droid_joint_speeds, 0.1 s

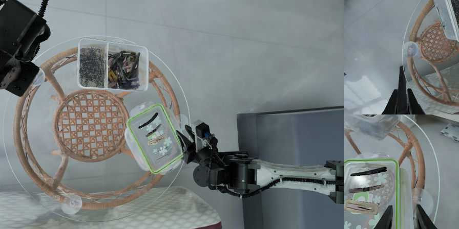R joints 89 59 15 -17 42 49, 118 -203 151, 68 35 -65, 47 -88 1, 32. L joints -29 85 73 -69 0 0, 251 260 256, 14 -7 -99, -48 -88 -1, 14. Camera 142 202 898, 3 -44 -90, 1 -90 44

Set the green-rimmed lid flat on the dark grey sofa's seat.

[-0.06, 0.14, -0.07, 0.26, -0.03, -0.07, 0.66, 0.00, 0.00, -0.01, 0.01, 0.00, 0.01, 0.84]
